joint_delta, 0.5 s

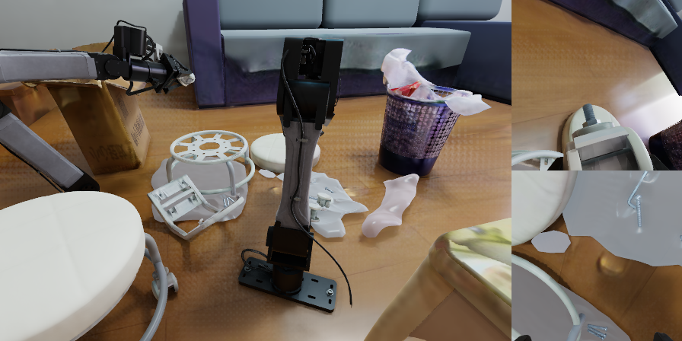R joints 5 103 99 -78 -12 44, 356 -209 174, 11 23 -97, -60 -76 -25, 77. L joints -18 65 60 -9 -3 -48, 380 166 327, 93 -25 -25, -1 -71 70, 48. Camera -361 -340 488, 81 29 -50, 34 -94 0

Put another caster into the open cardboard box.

R424424382525571376499 L597546585452471587486
